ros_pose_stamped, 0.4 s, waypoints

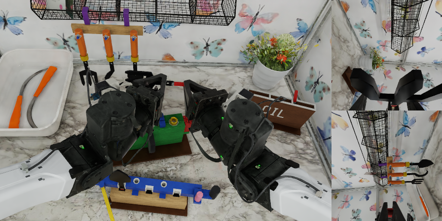R 372 -92 287, 92 38 -6, -9 4 -100, 9. L 371 -26 279, 87 -48 -13, 11 -7 99, 54. Camera 1 -4 698, 59 -7 -80, -3 -100 6
right_pose: {position: {x: 0.3717, y: -0.0917, z: 0.2874}, orientation: {x: -0.589, y: 0.429, z: -0.361, w: 0.581}}
right_gripper: {position: 0.0086}
left_pose: {position: {x: 0.3706, y: -0.0256, z: 0.2792}, orientation: {x: 0.648, y: 0.378, z: 0.337, w: 0.569}}
left_gripper: {position: 0.0535}

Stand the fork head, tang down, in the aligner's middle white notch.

right_pose: {position: {x: 0.3716, y: -0.0915, z: 0.2874}, orientation: {x: -0.589, y: 0.429, z: -0.361, w: 0.582}}
right_gripper: {position: 0.0000}
left_pose: {position: {x: 0.3734, y: -0.0289, z: 0.2966}, orientation: {x: 0.635, y: 0.374, z: 0.335, w: 0.587}}
left_gripper: {position: 0.0379}
